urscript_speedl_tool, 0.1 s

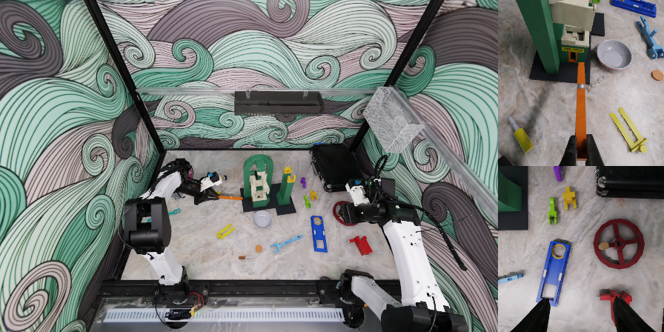R 377 696 363, -6 88 47, 99 0 14, 60. L -140 756 464, 74 67 9, 20 -10 -97, 10. Camera 887, 0 76 64, 100 0 0

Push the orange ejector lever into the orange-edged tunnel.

speedl(in_tool([0.000, 0.000, 0.000, 0.00, 0.00, 0.00]), a=5) # right
rq_move(90) # right
speedl(in_tool([-0.011, 0.000, 0.016, -0.03, 0.19, -0.05]), a=5) # left
rq_move(255) # left
